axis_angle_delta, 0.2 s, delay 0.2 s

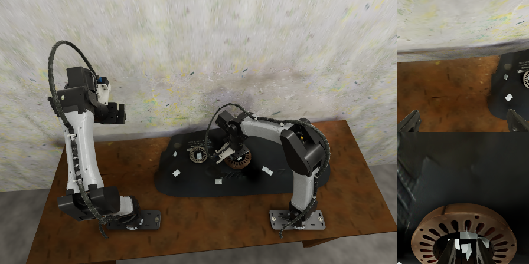R 267 -91 30, 0 -1 -100, 87 50 -1, 26. L 270 358 310, 47 2 -88, 1 -100 -1, 93. Camera -200 49 929, 55 1 -84, 0 -100 -2

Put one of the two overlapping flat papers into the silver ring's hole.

right position: -1.4 -3.0 3.5; rotation: 0.01 -0.01 -1.00 14.3; gripper: 3.8
left position: 0.0 0.0 0.0
